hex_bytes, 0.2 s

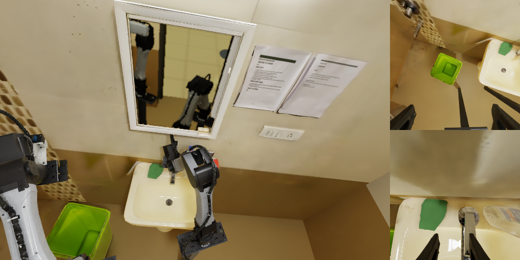R 23 1006 616, -7 80 60, 100 7 2, 37. L -372 659 320, -16 86 48, 96 2 29, 93. Camera 1177, 12 75 65, 99 -16 0

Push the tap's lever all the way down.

7EA7F480980C80780297E800800800800800800000
